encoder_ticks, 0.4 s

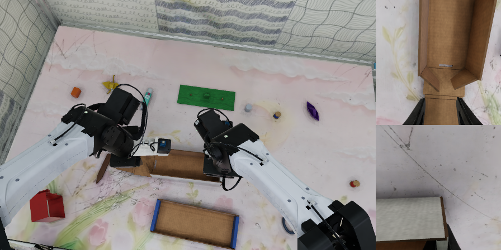R joints 38 120 89 -59 3 37, 309 -67 33, 1 -5 -100, 3 -100 5, 8. L joints -18 100 67 -50 11 64, 308 164 66, 3 -26 -97, -99 -11 0, 42. Camera 150 12 767, 35 4 -94, 15 -99 1
2484,3417,3057,1371,2082,2468,8,1841,3183,2814,1480,2176,2776,42

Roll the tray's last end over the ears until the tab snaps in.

2484,3417,3057,1371,2082,2468,1,1954,3092,2715,1519,2244,2505,41
